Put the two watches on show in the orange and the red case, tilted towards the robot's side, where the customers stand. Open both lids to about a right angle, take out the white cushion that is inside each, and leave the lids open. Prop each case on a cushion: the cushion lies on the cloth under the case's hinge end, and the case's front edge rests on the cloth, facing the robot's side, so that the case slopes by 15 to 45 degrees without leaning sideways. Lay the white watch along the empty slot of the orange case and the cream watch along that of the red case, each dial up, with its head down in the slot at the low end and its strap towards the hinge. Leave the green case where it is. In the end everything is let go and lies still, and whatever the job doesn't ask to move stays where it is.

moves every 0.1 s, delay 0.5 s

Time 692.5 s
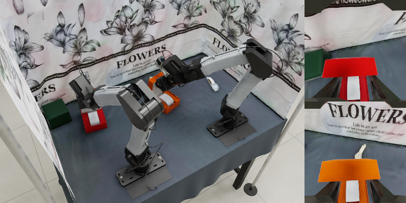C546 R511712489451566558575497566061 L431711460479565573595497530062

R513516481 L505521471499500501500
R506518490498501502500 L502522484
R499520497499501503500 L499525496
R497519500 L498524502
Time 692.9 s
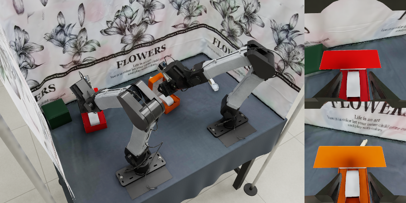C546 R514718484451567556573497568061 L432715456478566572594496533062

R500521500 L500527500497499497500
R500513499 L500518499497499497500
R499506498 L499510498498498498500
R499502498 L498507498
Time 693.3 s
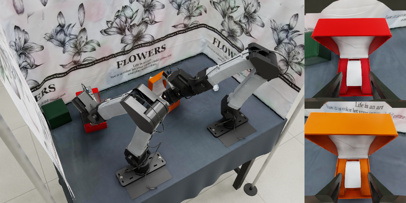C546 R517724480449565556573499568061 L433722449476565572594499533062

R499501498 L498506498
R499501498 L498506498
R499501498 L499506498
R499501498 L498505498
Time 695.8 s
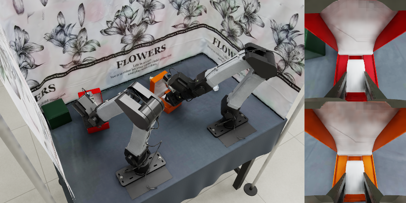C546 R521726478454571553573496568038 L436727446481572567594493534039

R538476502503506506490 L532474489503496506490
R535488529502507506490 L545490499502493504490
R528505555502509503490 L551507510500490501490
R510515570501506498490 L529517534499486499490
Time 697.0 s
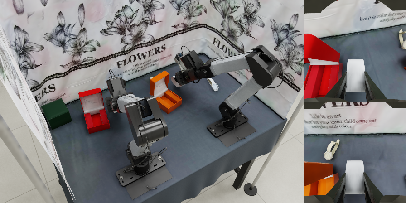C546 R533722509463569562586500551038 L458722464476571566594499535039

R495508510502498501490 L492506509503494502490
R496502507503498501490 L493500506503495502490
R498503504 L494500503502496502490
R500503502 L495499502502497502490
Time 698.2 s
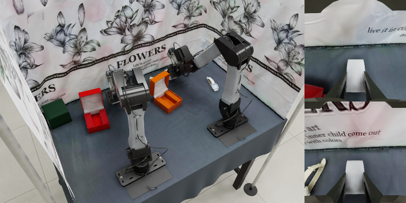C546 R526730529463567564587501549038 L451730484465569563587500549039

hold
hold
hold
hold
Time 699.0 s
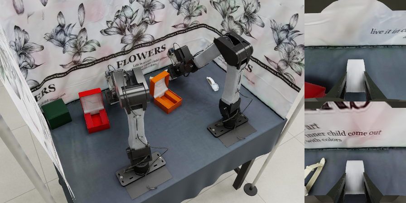C546 R526730530463567564586500551038 L450730484462568563586500551039

hold
hold
R502492495 L502494495
R504484491 L504487492
R505472489 L506476490
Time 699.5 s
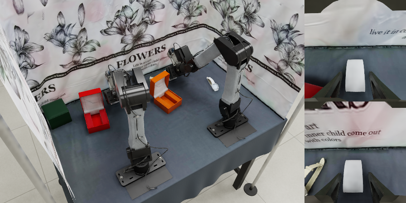C546 R526730530462567564586500550063 L450730484462568563586500551063

R505462489503500503500 L506464491505500501500
R503460487504494500500 L505460491505497499500
R500461485504488496500 L504463490503493496500
R492457484506477490500 L500457494504486491500
R482449485508469486500 L496444502507480488500
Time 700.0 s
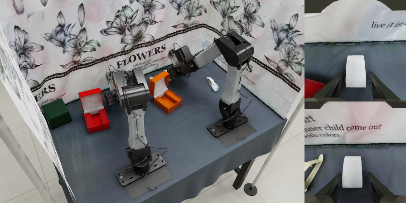C546 R528730528464570562586500550063 L451731481463571560586502551063

R475442486510462485500 L491434507509473484500
R473441484511459485500 L490432507510469482500
R474444483511458484500 L486434505510466480500
R474446481510457484500 L483441502508465479500
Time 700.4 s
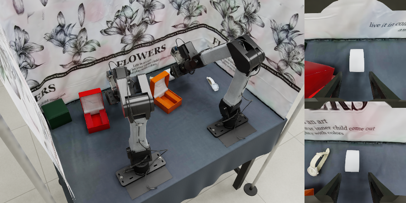C546 R533723520466575556582495557063 L455724474465577553583500555063

R474449479510457484500 L477452497507465478500
R473455478509457483500 L474461494506465477500
R473464475508457482500 L470470490506466476500
R472468474508458482500 L467477488506467476500
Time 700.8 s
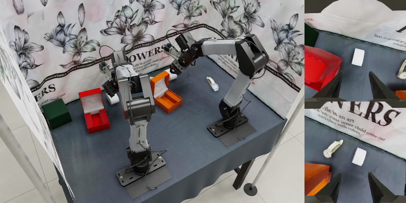C546 R528710514464583543552480583063 L454706474466584543564488575063

R472475471508459482500 L466486485506468476500
R473481470508459482500 L466491485505469476500
R474491470508460481500 L468496487505470477500
R474496472508461481500 L470499489505472478500
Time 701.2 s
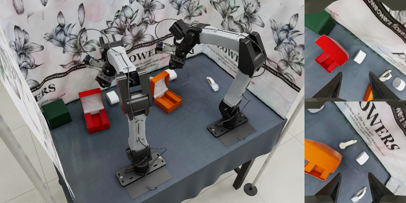C546 R523698506465588531513471595063 L447695470470590531533480592063

R478506483507471487500 L481507497505480485500
R483514495506481493500 L490513505506488491500
R491509502505491497500 L498508508505495495500
R496505501504495498500 L502506504503498495500
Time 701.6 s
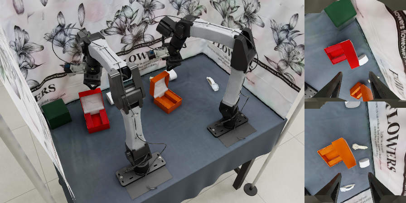C546 R514692493476595518460473587063 L433692462485597520488478597063

R498503500502497499500 L502504501501498496500
R498503500 L501503500501499497500
R498502499 L501503500
R499502499 L501503500
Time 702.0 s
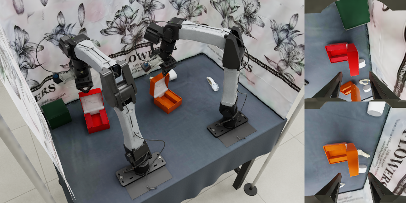C546 R508695488482597517437476574063 L427695461492597521470478593063

R499501499 L500503500
L500503499
L499502499
hold
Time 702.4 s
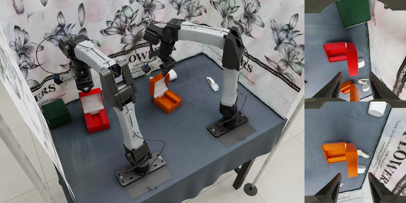C546 R508696488483597517436475572063 L427695461493597521469478592063

hold
hold
hold
R503508503501499501500 L504508501501498502500
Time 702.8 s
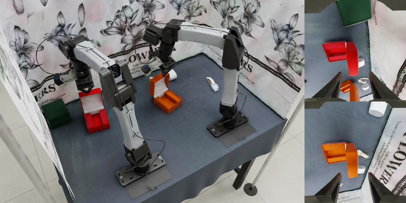C546 R508696488483597518435475572063 L428696461495597522468478592063

R506517506 L509516502501496503500
R508519506 L512519501500497502500
R506514506 L510509502501498503500
R503508508501501503500 L504502504502499505500
R502507507501501503500 L502502503502499505500
R502504506 L501500502502500505500
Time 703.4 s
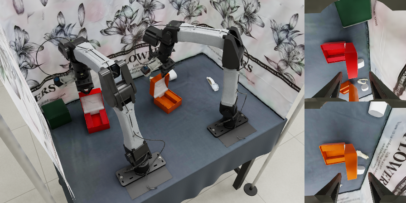C546 R507701488483597518434475571063 L427702462495598521465478591063

R503502505 L502498502501501504500
R503498505 L502493501501501504500
R503495505 L501490501501501504500
R502494504 L502490501501501504500
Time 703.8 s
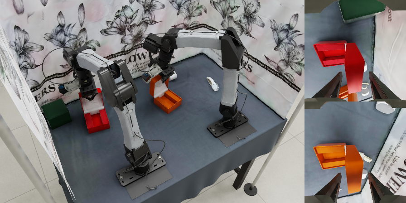C546 R507708489483597518433475570063 L429709463495598521463479591063

R502494504 L501490501501501504500
R502494504 L501490501501501504500
R502494503 L501490501501501504500
R501495501 L501490501501501504500
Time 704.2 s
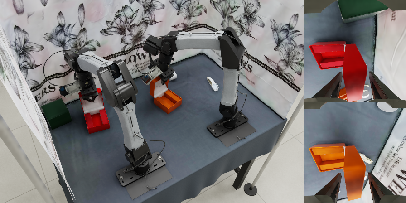C546 R507710490483597519433475570063 L429711463495598521463478590063

R500495500 L500491500502500503500
R500497500 L500494500
hold
hold
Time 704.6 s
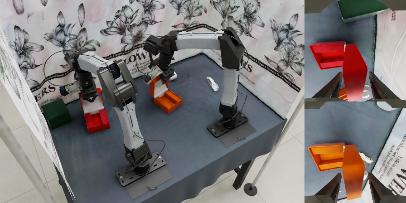C546 R508710491483597519433475570063 L429711463495598521464479591063

hold
hold
hold
R500500499500500500460 L500501500500500500460
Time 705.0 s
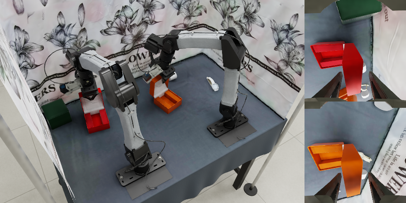C546 R508709491482596520434473570063 L429708464492597523465476590063

R500500500500500500460 L500501500500500500460
R500500500500500500460 L500500500500500500460
R500500500500500500466 L500500500500500500466
R500500500500500500466 L500500500500500500466
R500500500500500500466 L500500500500500500466
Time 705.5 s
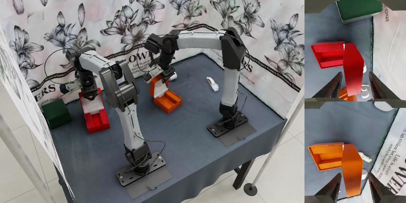C546 R508709491481596519434473570042 L429709464492597523464476590043

R500489500 L501489501
R501478501 L502478501
R507468513 L513468508
R511463527502500503490 L521461517503500502490
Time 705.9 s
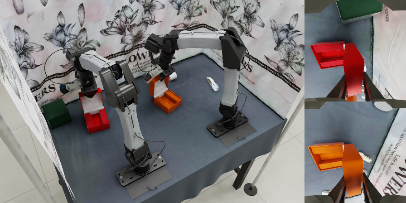C546 R508709491481596519434473570034 L429709464492597523464476590035

R521464543506502506490 L531462524510497506490
R528466550509503508490 L536462524517493509490
R531467552516507512490 L538466521524489511490
R530469551522510515490 L540474516526486511490
R531479541521511513490 L534486511523486508490
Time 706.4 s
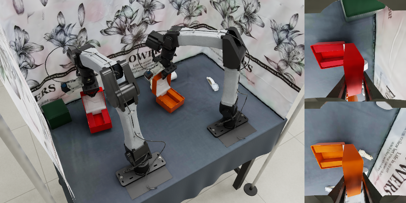C546 R512703494484597517435476572034 L434704464494598520465479591035

R532488536518511509490 L527495507519486507490
R523503525511508504490 L514504503512487504490
R515512516506505501490 L506509500507490503490
R508516507502502499490 L499510499503492502490
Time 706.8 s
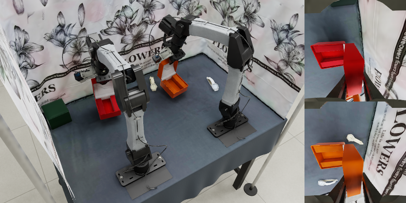C546 R521693512472590534447456573034 L448693474480588544467452581035

R504514504 L497508499502495502490
R501509503 L496503500502497502490
R500505503 L497500501
R501501503 L498500501
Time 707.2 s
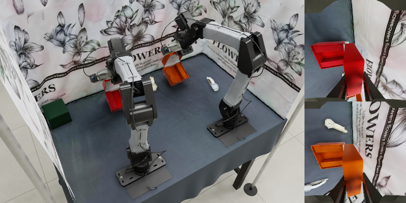C546 R529692521468580550459441569034 L457695476471578555463437569035

R501499503 L498500501
R501498503 L498499500
R500497503 L498499500
R500497503 L498499501
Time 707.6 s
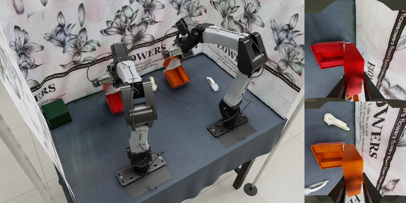C546 R530697522469581550459441570034 L457698476468577555461436567035

R500497503 L498499501
R500497502 L498499501
R501498502
R501498502
R501498501
hold
